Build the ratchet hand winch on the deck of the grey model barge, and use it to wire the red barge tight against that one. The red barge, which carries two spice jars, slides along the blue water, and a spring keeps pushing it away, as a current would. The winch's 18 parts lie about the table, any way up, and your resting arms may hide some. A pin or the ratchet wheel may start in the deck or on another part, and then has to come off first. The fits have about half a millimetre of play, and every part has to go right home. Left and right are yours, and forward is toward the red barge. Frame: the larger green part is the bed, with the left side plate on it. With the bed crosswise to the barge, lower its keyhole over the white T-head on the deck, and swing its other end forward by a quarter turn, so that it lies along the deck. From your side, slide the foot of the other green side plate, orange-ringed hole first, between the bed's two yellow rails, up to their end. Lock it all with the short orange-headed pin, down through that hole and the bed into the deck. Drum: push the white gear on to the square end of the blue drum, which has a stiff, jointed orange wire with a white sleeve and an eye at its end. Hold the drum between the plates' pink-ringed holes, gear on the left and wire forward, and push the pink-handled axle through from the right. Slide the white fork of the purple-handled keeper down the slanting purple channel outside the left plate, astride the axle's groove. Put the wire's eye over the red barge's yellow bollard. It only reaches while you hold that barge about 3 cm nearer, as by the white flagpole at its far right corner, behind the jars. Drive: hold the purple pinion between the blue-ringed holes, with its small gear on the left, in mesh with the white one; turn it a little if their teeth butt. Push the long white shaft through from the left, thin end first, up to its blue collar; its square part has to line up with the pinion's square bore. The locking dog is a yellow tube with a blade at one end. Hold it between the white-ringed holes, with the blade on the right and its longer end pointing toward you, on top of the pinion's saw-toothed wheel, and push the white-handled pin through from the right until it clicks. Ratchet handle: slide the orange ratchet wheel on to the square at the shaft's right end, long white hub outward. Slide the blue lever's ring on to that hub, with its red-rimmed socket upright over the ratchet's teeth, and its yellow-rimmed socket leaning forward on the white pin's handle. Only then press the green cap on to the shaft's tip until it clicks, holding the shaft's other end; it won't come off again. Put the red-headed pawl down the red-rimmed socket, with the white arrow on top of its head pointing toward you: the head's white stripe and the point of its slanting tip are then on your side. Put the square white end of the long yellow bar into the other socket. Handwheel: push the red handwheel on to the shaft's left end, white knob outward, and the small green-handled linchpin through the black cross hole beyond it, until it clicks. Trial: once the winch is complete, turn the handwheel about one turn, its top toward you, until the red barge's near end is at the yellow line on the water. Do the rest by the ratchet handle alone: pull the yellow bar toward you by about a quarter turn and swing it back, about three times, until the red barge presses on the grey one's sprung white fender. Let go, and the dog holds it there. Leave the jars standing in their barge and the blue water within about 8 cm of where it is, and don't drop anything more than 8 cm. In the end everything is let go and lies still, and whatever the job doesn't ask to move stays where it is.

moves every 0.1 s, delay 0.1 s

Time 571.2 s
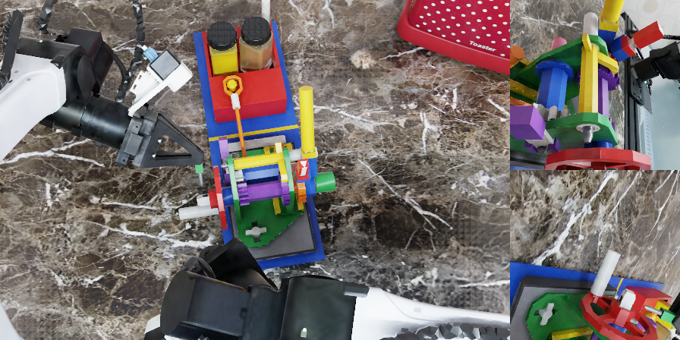C569 R488676286464579550455438565030 L483680321591533474510423437009

R501500508469538525500
R501500508468539525500
R501500508468539524500
R500499508468540524500
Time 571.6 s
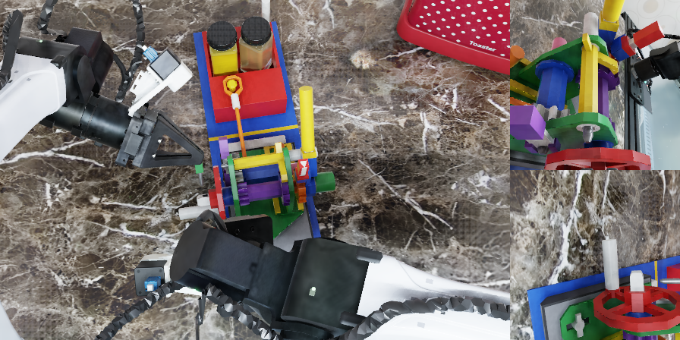C569 R489675291462583542500455589030 L482680321591533474510423437009

R500499508468540523500
R500499508468540522500
R500499508468539521500
R500500508467539521500
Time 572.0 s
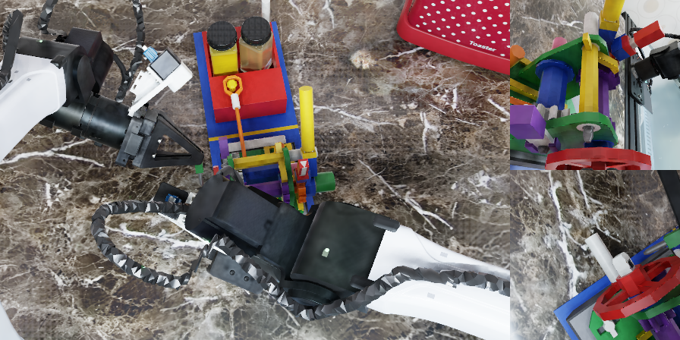C569 R491673295458584535544486588030 L482680321591533474510423437009

R499500508468538520500
R499501509469537518500
R499500508472533516500
R499501508474529514500
